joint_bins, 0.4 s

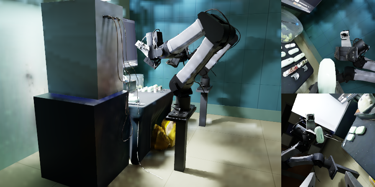R joints 9 51 12 33 -66 55, 195 -115 193, 25 97 -4, 46 -15 -88, 44. L joints -23 50 21 20 48 -47, 210 90 214, 33 -94 -13, -52 -29 80, 20. Camera -209 1203 270, 40 -89 -21, -91 -41 0

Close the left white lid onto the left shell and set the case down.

125 133 131 138 140 133 124 124 140 156 54 97 187 26
